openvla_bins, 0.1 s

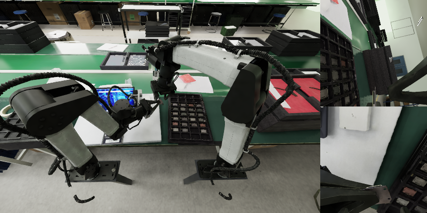R 1 -39 535, -17 61 77, 93 -16 33, 48. L -12 -20 557, 82 -43 39, 18 -45 -88, 2. Camera 558, 1 -62 -79

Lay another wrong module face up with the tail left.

128 128 128 124 153 159 131 128 128 128 157 112 142 0
